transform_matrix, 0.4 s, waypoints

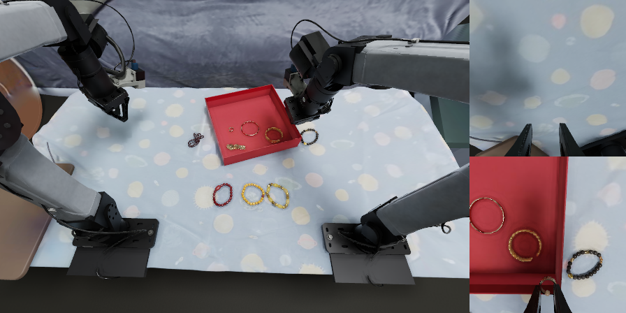R 303 -154 99, 27 8 -96, 34 -94 1, 14. L 290 338 120, -3 0 -100, -57 -82 1, 30. Camera -80 9 548, 50 1 -87, 2 -100 0
right matrix: 0.900 0.342 0.270 0.303 0.332 -0.939 0.084 -0.154 0.282 0.014 -0.959 0.099; gripper: 0.014
left matrix: 0.824 -0.565 -0.028 0.290 -0.565 -0.825 0.002 0.338 -0.025 0.014 -1.000 0.120; gripper: 0.030

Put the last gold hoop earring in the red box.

right matrix: 0.933 0.335 0.128 0.367 0.334 -0.942 0.033 -0.108 0.132 0.012 -0.991 0.075; gripper: 0.000
left matrix: 0.824 -0.565 -0.028 0.291 -0.565 -0.825 0.002 0.338 -0.024 0.014 -1.000 0.120
